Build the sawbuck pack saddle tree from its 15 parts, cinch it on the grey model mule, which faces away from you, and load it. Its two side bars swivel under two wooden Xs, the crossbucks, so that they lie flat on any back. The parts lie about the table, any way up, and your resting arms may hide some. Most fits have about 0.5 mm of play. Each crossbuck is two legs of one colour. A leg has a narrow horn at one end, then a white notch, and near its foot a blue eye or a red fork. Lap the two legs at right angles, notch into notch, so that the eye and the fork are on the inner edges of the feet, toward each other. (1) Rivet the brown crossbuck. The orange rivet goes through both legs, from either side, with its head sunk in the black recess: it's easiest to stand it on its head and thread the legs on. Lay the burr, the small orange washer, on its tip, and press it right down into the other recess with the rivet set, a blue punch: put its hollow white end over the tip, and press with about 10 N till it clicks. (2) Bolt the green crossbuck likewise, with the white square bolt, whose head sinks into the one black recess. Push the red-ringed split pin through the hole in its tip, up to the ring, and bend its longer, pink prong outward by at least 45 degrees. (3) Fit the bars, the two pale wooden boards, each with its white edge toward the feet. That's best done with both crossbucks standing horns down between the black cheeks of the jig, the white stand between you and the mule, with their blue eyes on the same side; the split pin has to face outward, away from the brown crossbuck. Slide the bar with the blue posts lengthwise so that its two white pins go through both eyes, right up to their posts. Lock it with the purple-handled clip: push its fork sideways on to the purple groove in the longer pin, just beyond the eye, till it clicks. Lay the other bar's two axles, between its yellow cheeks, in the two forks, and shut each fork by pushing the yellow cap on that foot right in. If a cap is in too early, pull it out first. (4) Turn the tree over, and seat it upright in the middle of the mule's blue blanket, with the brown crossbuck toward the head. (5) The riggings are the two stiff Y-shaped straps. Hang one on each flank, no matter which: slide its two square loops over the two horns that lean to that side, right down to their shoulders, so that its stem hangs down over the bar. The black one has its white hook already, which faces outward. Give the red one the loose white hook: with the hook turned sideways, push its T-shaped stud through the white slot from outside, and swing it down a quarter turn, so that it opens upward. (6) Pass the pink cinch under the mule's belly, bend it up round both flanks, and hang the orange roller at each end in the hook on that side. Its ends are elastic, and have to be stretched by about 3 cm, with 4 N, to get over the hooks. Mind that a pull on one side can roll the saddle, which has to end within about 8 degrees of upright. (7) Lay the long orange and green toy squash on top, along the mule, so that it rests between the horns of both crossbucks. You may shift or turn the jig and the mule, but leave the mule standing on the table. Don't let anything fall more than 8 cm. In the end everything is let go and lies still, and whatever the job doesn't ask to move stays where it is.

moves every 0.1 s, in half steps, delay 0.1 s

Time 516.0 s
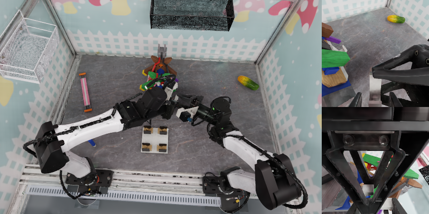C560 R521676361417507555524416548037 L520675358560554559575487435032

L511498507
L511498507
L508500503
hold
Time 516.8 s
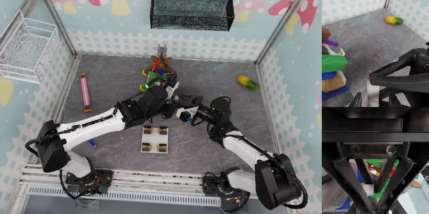C560 R521676361417507555524416548037 L521674359562553558574487434032

L500502500500498500468
L500500500500500500487
L502500498500500498488
L502500498500500498488
L502500498500500500488
R498500500500500500514
R498500500500500500514
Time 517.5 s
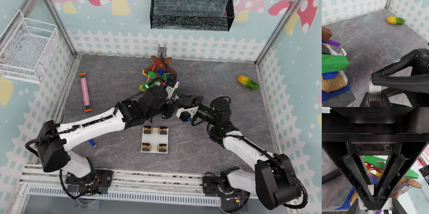C560 R521676361417507555524416548037 L521674360561553559575487435013

R508500495500500500513
R517500489
R537500477498500498500
R552496466
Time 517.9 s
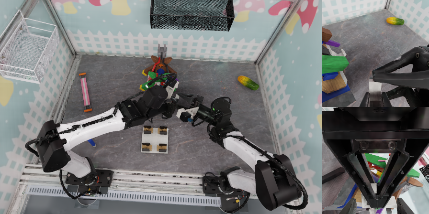C560 R523677360417508556524416548049 L521674360561553559574487435013

R563512482489502493510
R562536500477504488510
R565580536456508479506 L484498503494502504490
R568602560442510474500 L468492504488504507490
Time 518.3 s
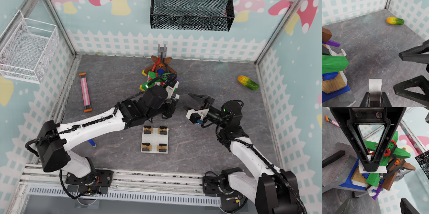C560 R534679360421513560524417550059 L521674360561553559574487434013

R567612576430506475500 L426478499475508516490
R565620576420502477500 L387468494465512522490
R547624575409490486500 L355462486455518513490
R531626572397482495500 L340464473448524501490
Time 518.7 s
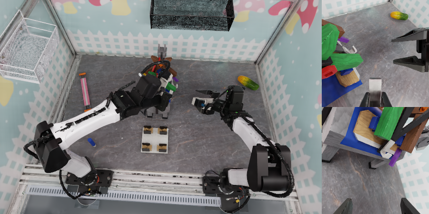C560 R546695376430544557520436574059 L512670364559561553575483436013

R512628555394478505500 L338478477448530477490
R498626530395476513500 L350486480453536455490
R478608493413480516500 L377486486458536439490
R462584472431486519500 L403480486463538428490
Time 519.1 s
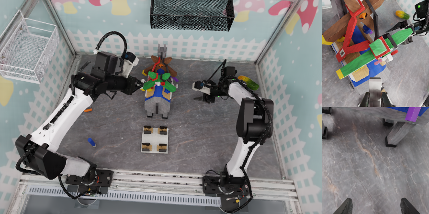C560 R551717394430566526512475596059 L482663372567562540571461442013

R455546457453490517500 L450504507448536435490
R456518467471494516500 L482532533430532445490
R460498477483496515500 L504562558415526456490
R471492482487498513500 L508582560403518462490
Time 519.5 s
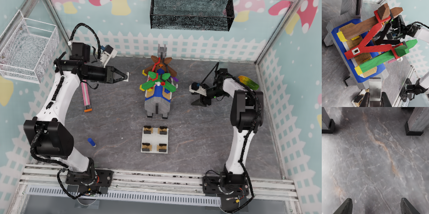C560 R548727391428568511509494599059 L469667384585549521552431450013

R481492485487500513500 L509584543406512468490
R483494485489500513500 L510580529410506472490
R483494485489500513500 L526552496430502477490
R483492485489498513500 L539524479447500480490
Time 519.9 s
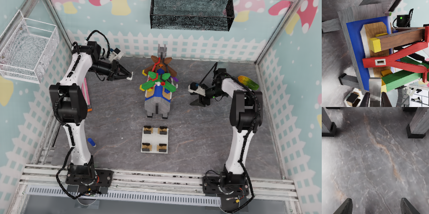C560 R547727391427568510509495599059 L470685398590544498542412480013

R485496485489498511500 L550500465465500482490
R489498487490498507500 L560496464473500484490
R493500492494500504500 L552498466479500487490
R498498498 L538480471487500489490
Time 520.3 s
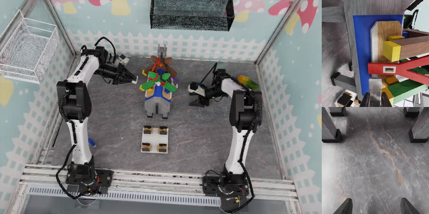C560 R545726390424565508509499600059 L476692397591540492540408493013

R500498502 L521462479493498488490
L512460477491498489490
L506466474489500489490
L504472474487500489490
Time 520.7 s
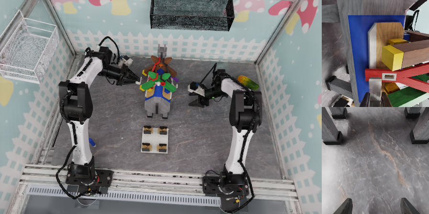C560 R545726389423564507509500600059 L480692397592540493539408493013

L504472472487500489490
L504474472487500491490
L502476474489502493490
L501480482494502494490
